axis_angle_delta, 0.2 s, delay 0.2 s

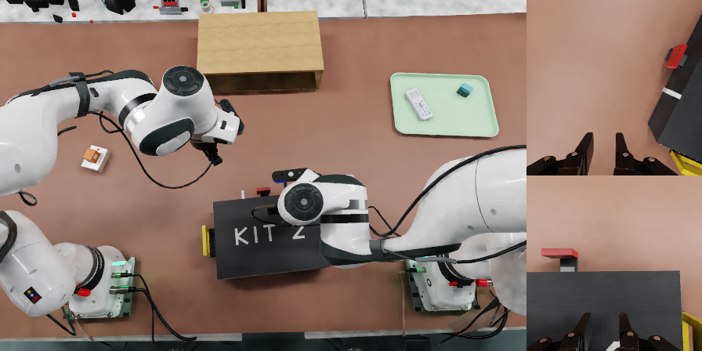R 152 -62 148, 20 -2 -98, 10 -99 4, 31. L 292 160 231, 2 1 -100, -88 -48 -2, 26. Camera -57 17 1048, 33 0 -94, -2 -100 0

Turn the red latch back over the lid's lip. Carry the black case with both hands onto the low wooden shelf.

right position: -1.7 -5.2 0.4; rotation: 0.48 -0.87 -0.06 6.7; gripper: 3.0
left position: -2.1 -6.7 -3.1; rotation: -0.05 0.10 -0.99 9.9; gripper: 2.5
